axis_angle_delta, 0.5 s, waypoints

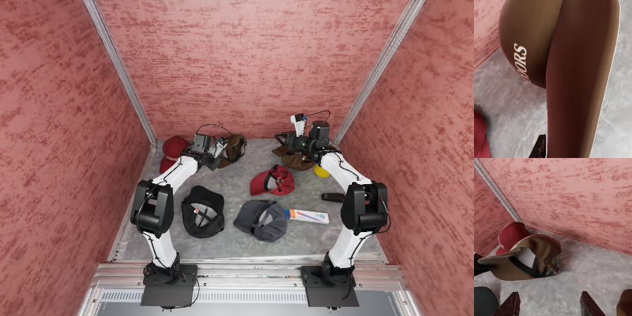R 519 -144 279, 63 72 -29, 62 -69 -36, 47. L 474 157 161, 60 -29 -74, -63 -74 -22, 9. Camera -117 60 890, 63 -1 -77, 1 -100 1

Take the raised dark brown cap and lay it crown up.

right position: -2.9 -8.1 -6.7; rotation: 0.09 0.74 -0.66 32.2; gripper: 5.3
left position: 3.5 1.7 -2.7; rotation: 0.74 -0.55 0.39 32.6; gripper: 0.0
